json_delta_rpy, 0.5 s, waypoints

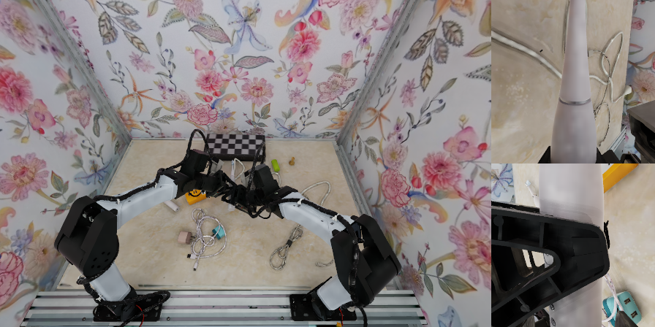R 305 -4 134, 21 77 -60, 0 -61 -79, 55. L 362 -13 139, 21 -77 -60, 0 -62 79, 25. Camera -57 -57 796, 63 -1 -77, 0 -100 1

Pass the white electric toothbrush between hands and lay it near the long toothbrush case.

{"right": {"position": {"x": -66.7, "y": -66.5, "z": 42.4}, "rotation": {"roll": -1.3, "pitch": 2.2, "yaw": -0.5}, "grip": 0.61}, "left": {"position": {"x": -23.5, "y": 63.0, "z": -14.4}, "rotation": {"roll": 7.2, "pitch": 0.4, "yaw": 0.8}, "grip": 0.00}}
